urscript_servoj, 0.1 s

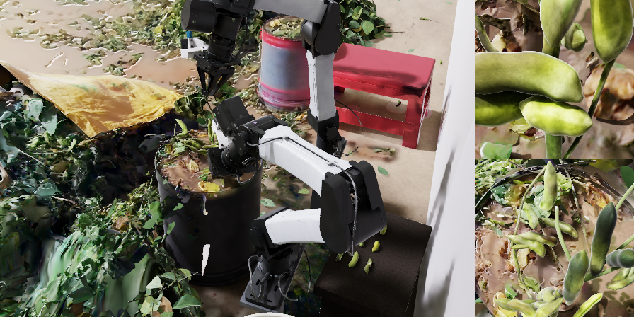R joints 42 99 117 -92 1 63, 258 -5 481, 22 17 -96, -35 -91 -24, 19. L joints -32 40 36 -47 2 17, 182 108 341, 51 -36 -78, -72 -68 -16, 5. Camera -196 923 1048, 30 -74 -60, -93 -38 0
servoj([0.7323, 1.7296, 2.0454, -1.6061, 0.0229, 1.1034]) # right
rq_move(203) # right
servoj([-0.5655, 0.6998, 0.6223, -0.8201, 0.0334, 0.2900]) # left
rq_move(243) # left

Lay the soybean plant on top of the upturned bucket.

servoj([0.6904, 1.6411, 2.0446, -1.6062, 0.0234, 1.0663]) # right
rq_move(201) # right
servoj([-0.4953, 0.7212, 0.6306, -0.8403, 0.1297, 0.3140]) # left
rq_move(252) # left
